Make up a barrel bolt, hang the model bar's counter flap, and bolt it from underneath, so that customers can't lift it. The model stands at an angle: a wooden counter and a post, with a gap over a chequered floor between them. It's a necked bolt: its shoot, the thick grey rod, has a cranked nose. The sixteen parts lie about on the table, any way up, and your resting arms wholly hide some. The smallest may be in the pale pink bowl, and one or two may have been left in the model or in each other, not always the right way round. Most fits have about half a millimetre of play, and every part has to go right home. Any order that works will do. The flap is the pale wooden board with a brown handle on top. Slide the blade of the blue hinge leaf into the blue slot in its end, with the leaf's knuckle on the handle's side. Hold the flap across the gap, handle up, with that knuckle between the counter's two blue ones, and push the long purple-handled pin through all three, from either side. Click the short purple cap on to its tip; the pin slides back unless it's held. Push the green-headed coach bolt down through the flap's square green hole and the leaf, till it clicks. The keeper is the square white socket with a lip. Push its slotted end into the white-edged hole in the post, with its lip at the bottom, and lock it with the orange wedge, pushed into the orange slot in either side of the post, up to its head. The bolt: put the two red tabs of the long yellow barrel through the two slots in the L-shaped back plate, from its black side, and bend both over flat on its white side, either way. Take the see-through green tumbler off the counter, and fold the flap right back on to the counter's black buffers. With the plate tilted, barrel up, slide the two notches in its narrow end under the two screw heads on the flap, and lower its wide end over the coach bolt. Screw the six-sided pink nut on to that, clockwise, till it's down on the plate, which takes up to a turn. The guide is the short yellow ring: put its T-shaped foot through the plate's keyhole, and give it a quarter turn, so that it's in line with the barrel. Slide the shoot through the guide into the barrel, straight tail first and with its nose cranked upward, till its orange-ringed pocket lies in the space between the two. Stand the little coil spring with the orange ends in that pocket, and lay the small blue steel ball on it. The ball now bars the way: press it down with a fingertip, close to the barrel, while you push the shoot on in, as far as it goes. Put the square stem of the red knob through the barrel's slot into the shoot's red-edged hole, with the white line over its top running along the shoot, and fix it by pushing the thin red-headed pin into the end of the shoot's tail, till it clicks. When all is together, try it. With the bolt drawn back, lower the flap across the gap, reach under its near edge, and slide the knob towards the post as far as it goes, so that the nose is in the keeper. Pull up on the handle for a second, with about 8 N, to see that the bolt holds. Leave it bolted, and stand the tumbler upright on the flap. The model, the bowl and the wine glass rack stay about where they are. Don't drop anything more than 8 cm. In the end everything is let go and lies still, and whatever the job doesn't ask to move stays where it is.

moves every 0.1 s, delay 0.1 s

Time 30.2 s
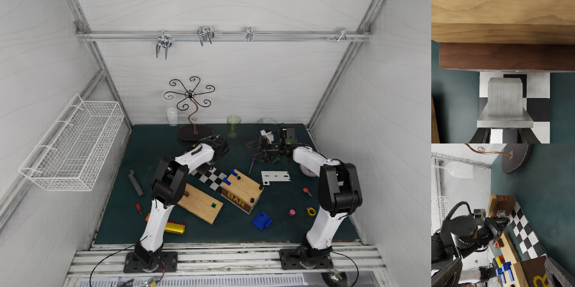C549 R541681397411540523543590506094 L481712387463589526558500582026

L498501501
L499500502
L499500503
L497500503
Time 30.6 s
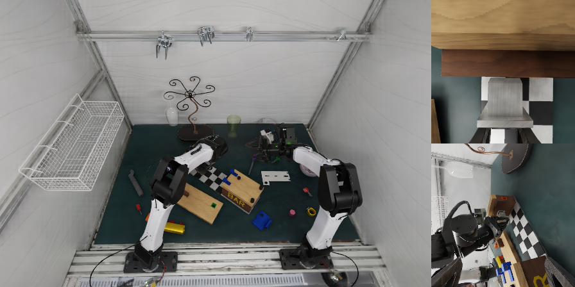C549 R541681397411540523543590506094 L480713388463589525557501582026

L496500504
L496500504
L496500505
L496500504
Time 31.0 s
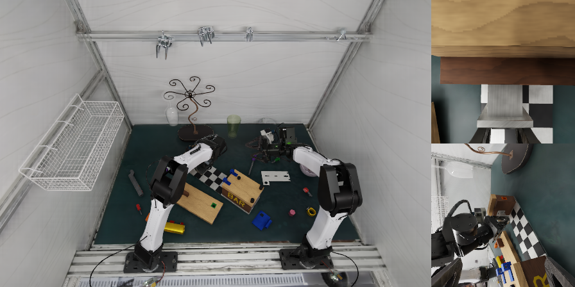C549 R541681397411540523543590506094 L479713388463589526558501582026

L497500503
L497500503
L498501502
L498501502
L498501502
L498501502
L498501501
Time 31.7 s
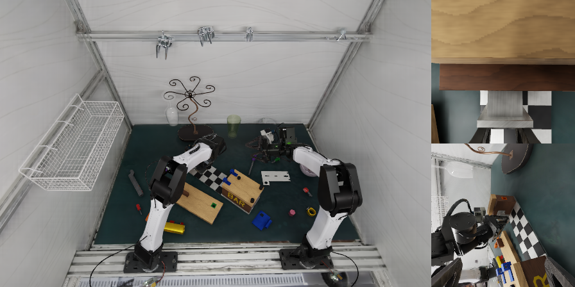C549 R541681397411540523543590506094 L478713389463589526558500582026

hold
hold
hold
hold
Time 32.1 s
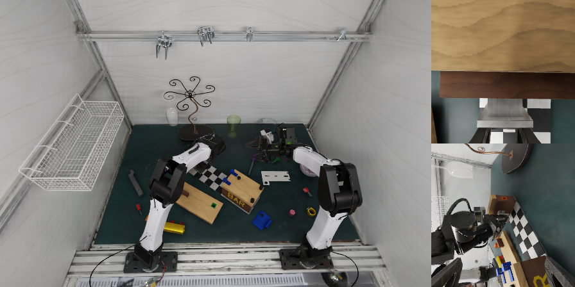C549 R541681397411540523543590506094 L478713390463589526557499582026

hold
L501501499499501501490
L502501499499502502490
L502501499
hold
L498501501501500503490
L496501503502500504490
L494501503501501503490
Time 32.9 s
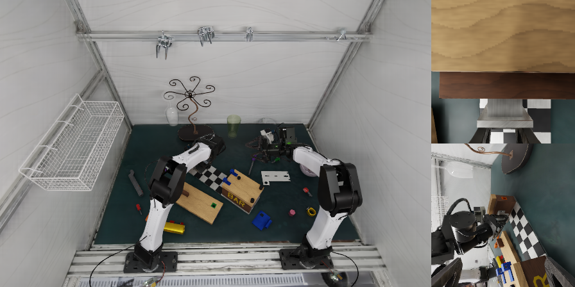C549 R541681397411540523543590506094 L478713390463589527558500582026

L492500503500502502490
L494498503499500500490
L496497503498499498490
L498498503500497499490
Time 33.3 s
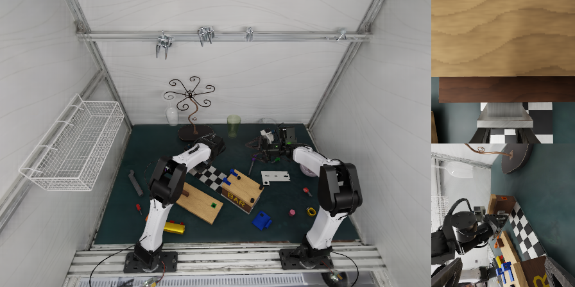C549 R541681397411540523543590506094 L477713390462588527559501581026

L499498504501496501490
L496498504501497502490
L494498504
L492499506501499501490
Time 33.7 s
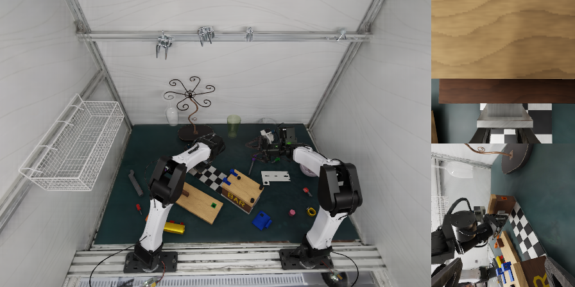C549 R541681397411540523543590506094 L477713390463589527559500581026

L490500508
L490500508
L488500510
L486499511
L485499512
L486499512
L486500511
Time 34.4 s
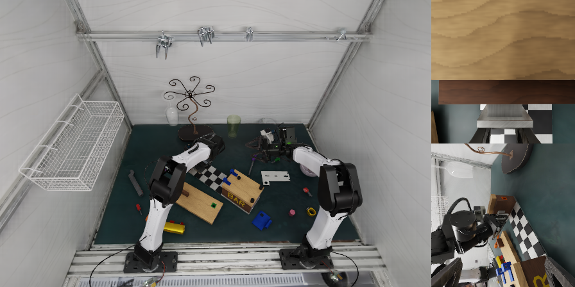C549 R541681397411540523543590506094 L477713390463589527559501581026

L486500512
L486499512
L486499512
L486499511
L486500511
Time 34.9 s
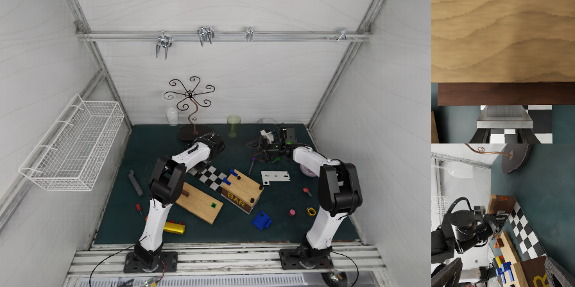C549 R541681397411540523543590506094 L477713390464589526559501581026

L486500511
L486500511
L486500511
L486500511
L486500511
L486500511502498502490
L494500506502499502490
L502501500
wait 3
L498502502503499504490
L496502503504499506490
L494501503503501504490
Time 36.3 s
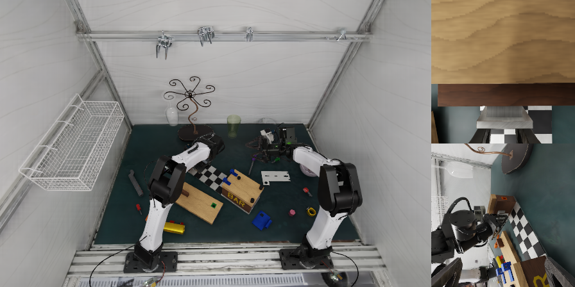C549 R541681397411540523543590506094 L477713390463589527559500581026

L494499501500503501490
L496497501498501498490
L499495500496498495490
L501496500497496497490
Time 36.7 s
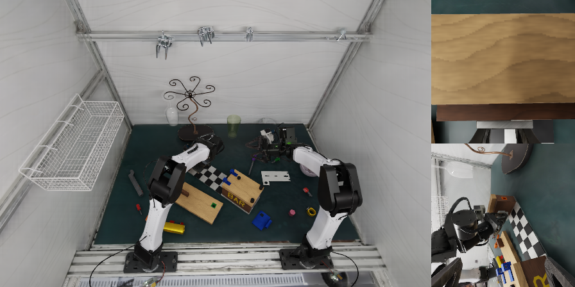C549 R541681397411540523543590506094 L475713391461587529560500580026

L504498500499494500490
L501498500500497502490
L498498499501500502490
L496499501500502501490
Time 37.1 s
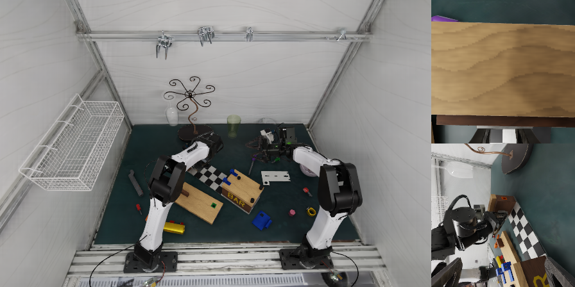C549 R541681397411540523543590506094 L475713392462589526557500582026

L494499503
L494498503
L493498504
L494498503
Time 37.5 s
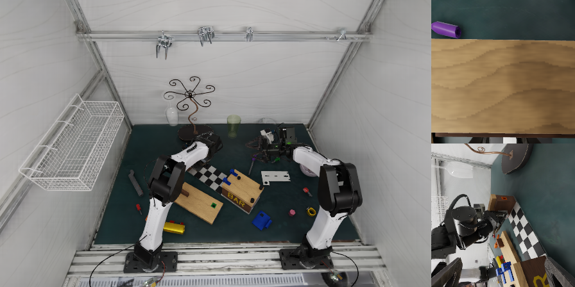C549 R541681397411540523543590506094 L474713393460588527558501582026

L494498503
L495498503
L495498503
L495498503
L495498503
L495498503
L495498503
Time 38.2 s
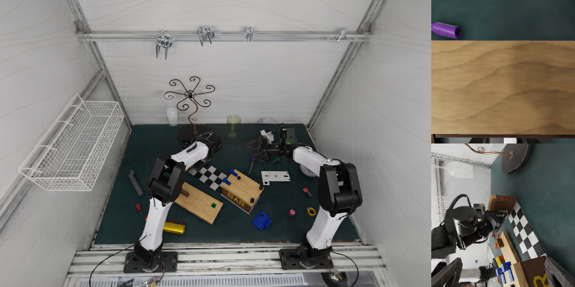C549 R541681397411540523543590506094 L474713392461588527558501581026

L495498503
L496498503
L496498503
L495498503
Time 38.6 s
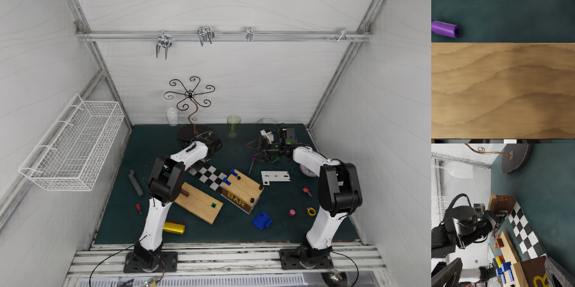C549 R541681397411540523543590506094 L474713392462589527559501581026

L495498503
L496499503
L496498503
L495499503
L498499502
L500500500500500500490
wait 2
L500500501500500500514
L500500501500500500512
L500500501500500500510
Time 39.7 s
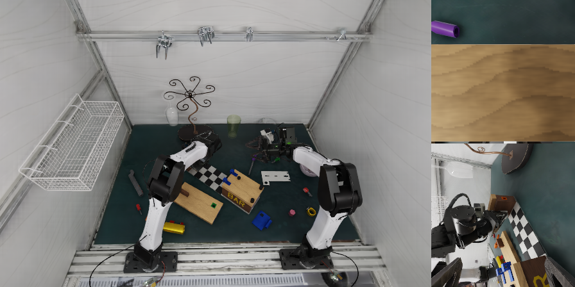C549 R541681397411540523543590506094 L474713393463589526559501581031

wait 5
L505488494501501501500
L510477488500502501500
L500474475499509501500
L490472463497515499500
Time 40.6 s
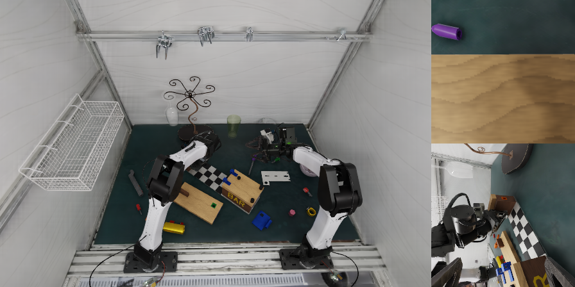C549 R541681397411540523543590506094 L473712392462589526559502581036

L479478450495522497500
L479486449494528495500
L478496450492532494500
L482502452491534492500
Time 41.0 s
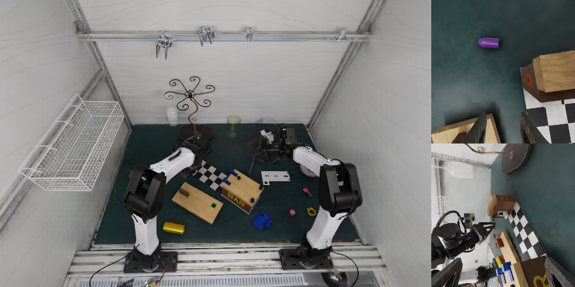C549 R541681397411540523543590506094 L461703376463588529572507569036

L484505452491536492500
L485506452491537491500
L486508452491538491500
L486510452491539491500
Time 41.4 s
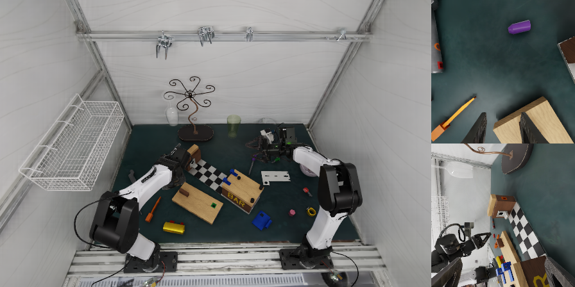C549 R541681397411540523543590506094 L447702359472591530588511547036

L487514451491540491500
L487516450491540491500
L488518450491541491500
L488519450490542491500
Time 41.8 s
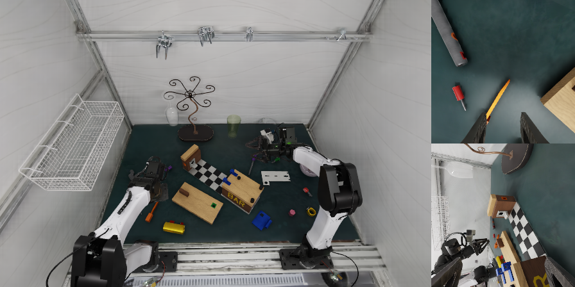C549 R541681397411540523543590506094 L434703342482594530597512521036

L489520449490543491500
L490521449490545490500
L505516467494537490500
L518510486498530489500
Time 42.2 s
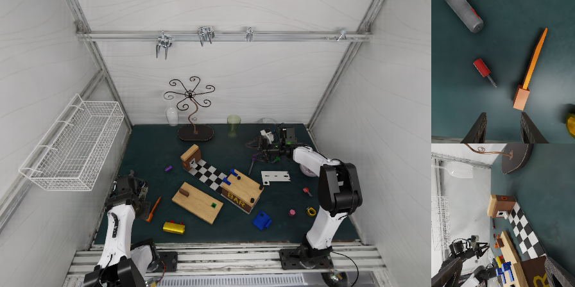C549 R541681397411540523543590506094 L420708325489597521599513495036

L527505501502523489500
L523504504503514490500
L522504505503510490500
L521504505503507490500
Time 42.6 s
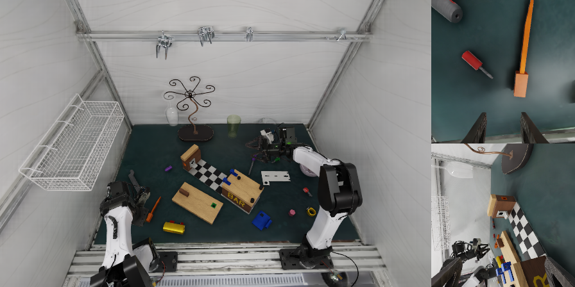C549 R541681397411540523543590506094 L421709322494598519597511477036

L518503504503505491500
L514501504503503492500
L510500504502501494500
L507500503502500496500
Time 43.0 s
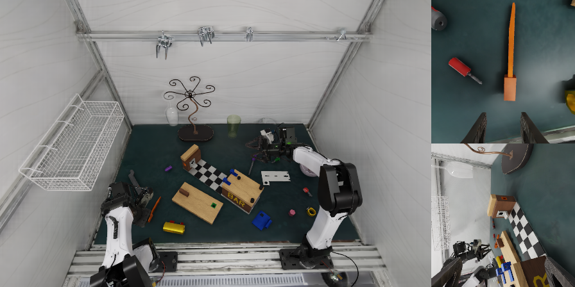C549 R541681397411540523543590506094 L425710323500598521596506473036

L504500502
hold
hold
hold
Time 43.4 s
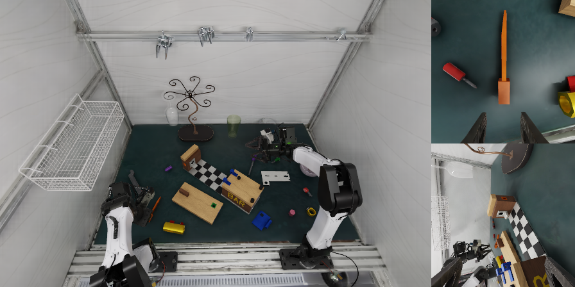C549 R541681397411540523543590506094 L426710324503597522596503472036

hold
hold
hold
hold
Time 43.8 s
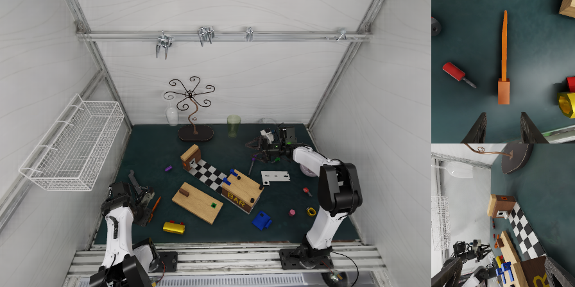C549 R541681397411540523543590506094 L426710324504597522596503473036

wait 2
R489481492501500495500 L500511502499501500500
R478462485502500490500 L502522504
R464451475506501483500 L502527505
R453446465511501479500 L500525508
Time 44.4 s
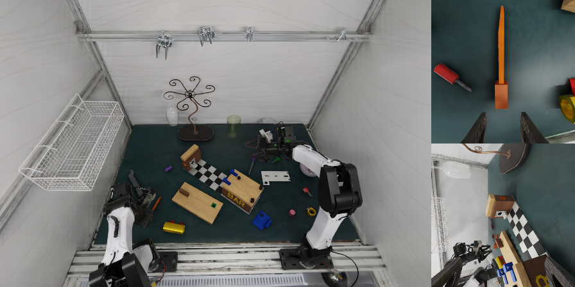C549 R538677396414545523547588506094 L427714323505598520596501472036

R450462459513504476500 L496517510
R452482460513508475500 L495512511503500502500
R455502464514512475500 L495506509503500502500
R457510468516514477500 L496503506
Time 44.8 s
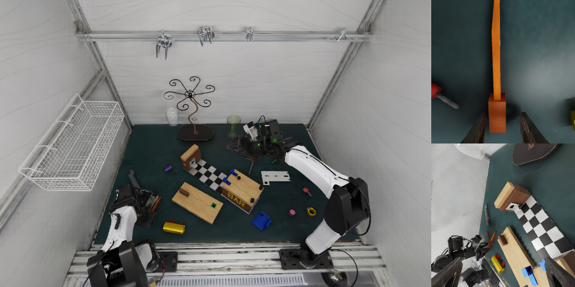C549 R518664381423558528564574522094 L428720325505598520596500471036

R460518471519516481500 L497501504
R462522475522517484500 L498501502
R463525480524518489500
R463525485526518493500
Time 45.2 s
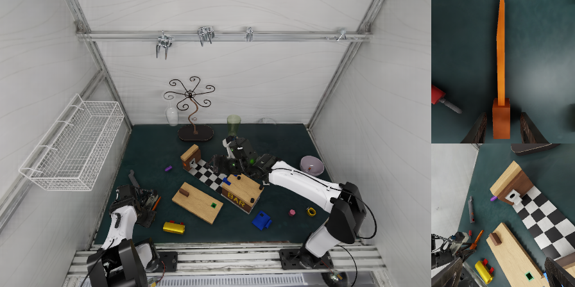C549 R500672366438567541578554530094 L427721326505598521596502472036

R463532489525518497500 L499501500499500500464
R463540490524517499500 L499501500499500500464
R467543491522516502500 L499492500499500500485
R469541492521515505500 L500483499499500500485
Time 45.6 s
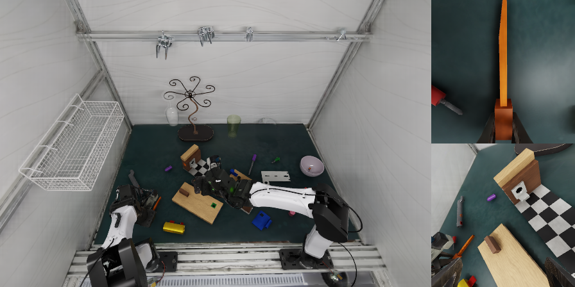C549 R486686356447560559585540535094 L427721326505598522596502472016

R474543494519514508500 L500475502500500500485
R477545495517513509500 L500469504
R488526499512510509500 L506473515501504500490
R496505503509508508500 L512479524500507499490
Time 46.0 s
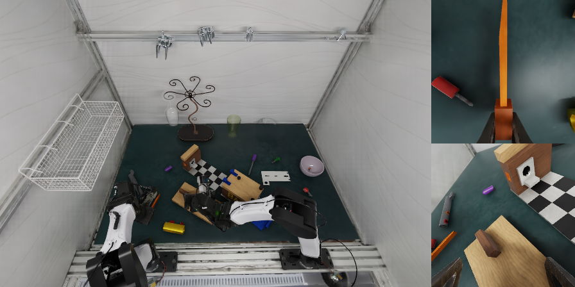C549 R477706351452551571587535535094 L427715328504597523596503471016

R501486505506507508500 L518486539499510498490
R501486504504505506500 L520490550500511498490
R503492502503504504500 L521490559502512499490
R503494501502504503500 L520490565505512499490
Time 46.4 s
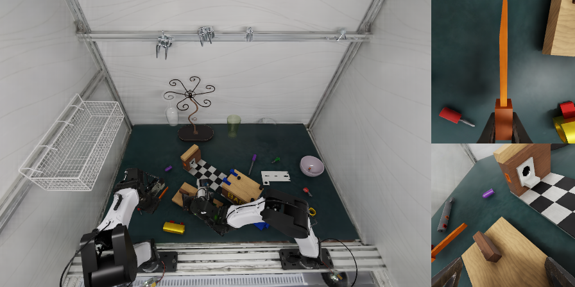C549 R476706352452545575587537533094 L433712338509598517590499457016

R503496500502503502500 L520489566506512499490
R503498498 L521490564506512498490
R502500497 L521491554505510498490
R501499498 L521492544504508498490
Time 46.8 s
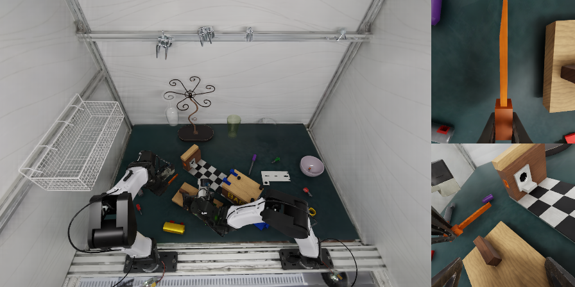C549 R477705353453542578587539531094 L439711358511598518584500446016

L514493527503505498490
R500498500 L508494514502502498490
R500498500 L503495506502501498490
R500498500 L503495505
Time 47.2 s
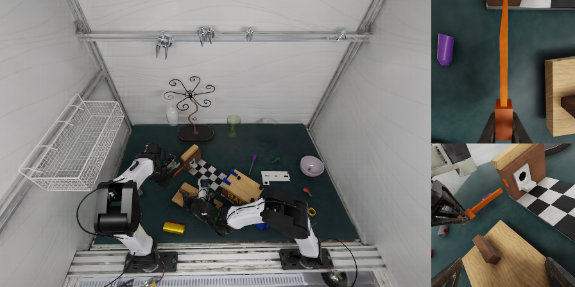C549 R477706352454542578587538531094 L443710366512597520581502442016

R500498500 L503495505
R499498500 L503495504
R499498500 L502495504
R499498500 L502496504
R499498500 L501498502
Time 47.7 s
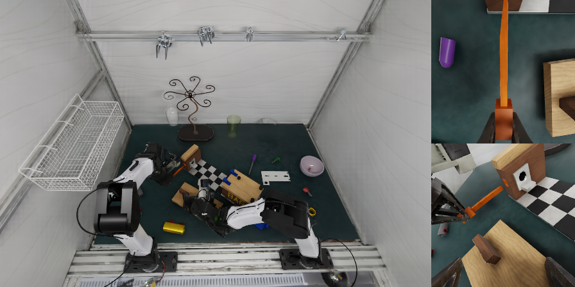C549 R477706352454542578587538531094 L443710367513597521581501442016

hold
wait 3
L501500502
L503500503
L503500505500500499490
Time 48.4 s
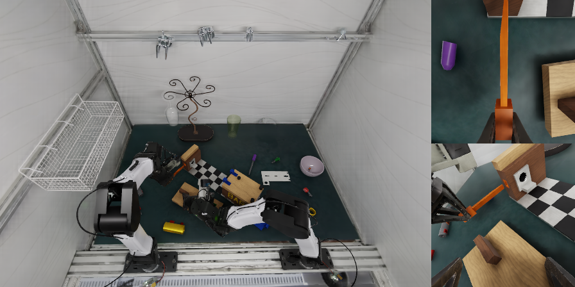C549 R477705352453542578587539531094 L443709368514597521581501441016

L504501505
L504502503
L503502502
L504501502
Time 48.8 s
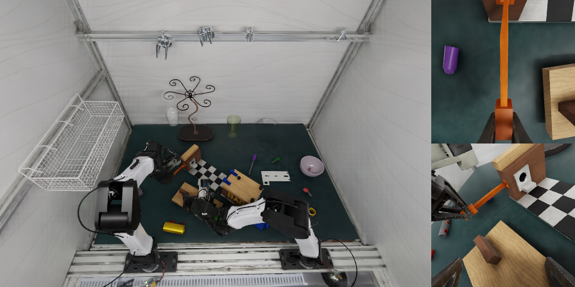C549 R477705352453542578587539531094 L444709369515597521581501441016

L504501503
L505501504
L504501504
L504501505
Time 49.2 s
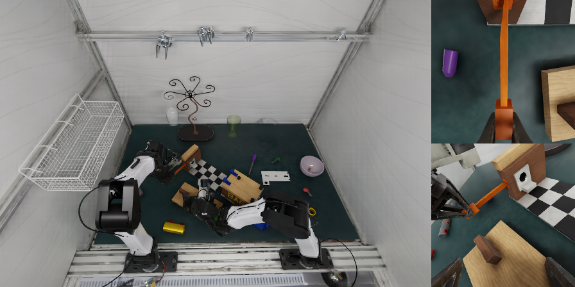C549 R477705352453542578587539531094 L445709370515597521580501440016

L505502505
L505501505
L504500503
L503501502
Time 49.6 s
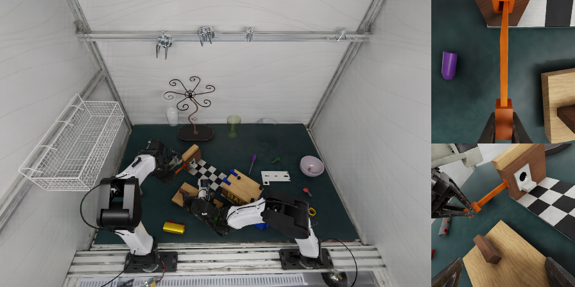C549 R477705352453542578587539531094 L445709370515597520580500440016

L503501502
L503501502
L503501502
L502501502
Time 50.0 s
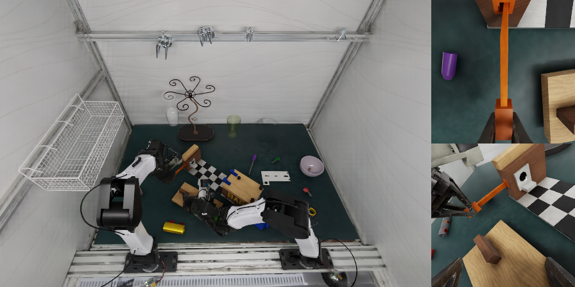C549 R477705352453542578587538531094 L445709371515597520581500441016

hold
hold
hold
hold
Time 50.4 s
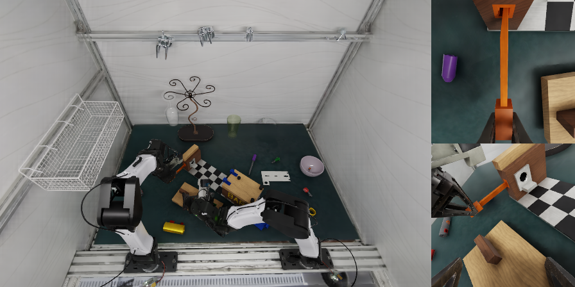C549 R477705352453542578587539531094 L446709371515597521581500441016

L503500504
L506500508
L508500510
L508500510
L508500509
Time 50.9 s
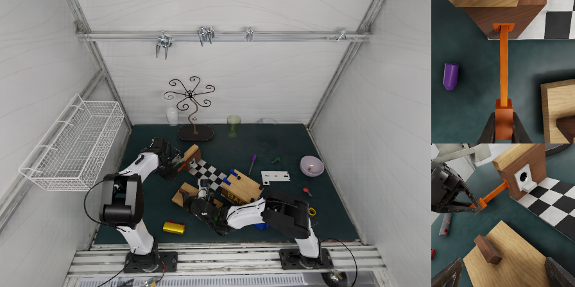C549 R477705352453542578587539531094 L448709374515597521580500440016

L508500509
L508500509
L508499509
L508499510
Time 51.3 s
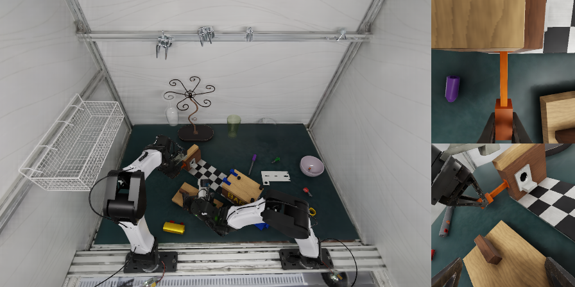C549 R477705352453542578587539531094 L451710378515596521580501440016

L508499510
L508499509
L508499509
L507499509
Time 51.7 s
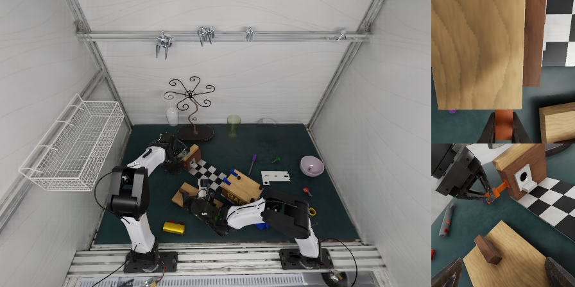C549 R477705352453542578587539531094 L454710382515597521580501440016

L508499509
L505500505
L504499505499498499490
L504499505
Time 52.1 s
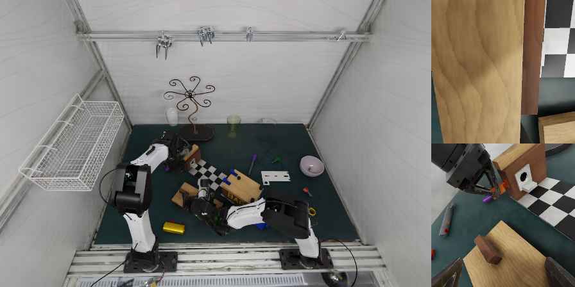C549 R477705352453542578587539531094 L456710385515597521580501440016

L505499506
L505499506
L504498505
L505498506500499499490
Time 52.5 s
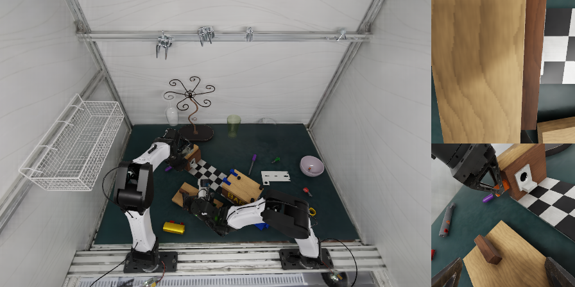C549 R477705352453542578587539531094 L458709387515597521581500441016

L503498504
L503498504
L503498504
L503498504
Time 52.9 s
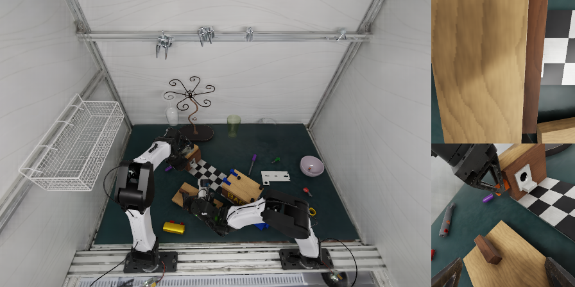C549 R477705352453542578587539531094 L458709387515597520581500441016

L503498504
L503498504
L503498504
L503498504
L503498504
L503498504
